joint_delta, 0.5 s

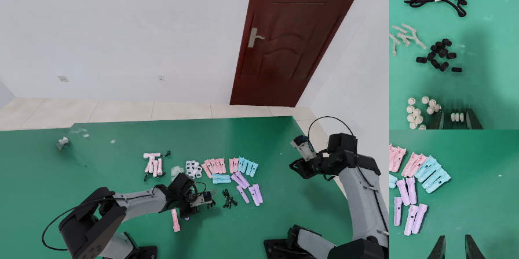R joints -24 64 62 -63 -23 -39, 254 -351 198, 53 19 -83, 35 -94 0, 23. L joints -46 86 34 -12 20 33, 168 49 14, 4 -54 -84, -100 -9 1, 26. Camera -93 70 807, 68 -3 -73, -5 -100 0

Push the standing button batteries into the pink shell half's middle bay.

R500500500500500500501 L500498503492505500499
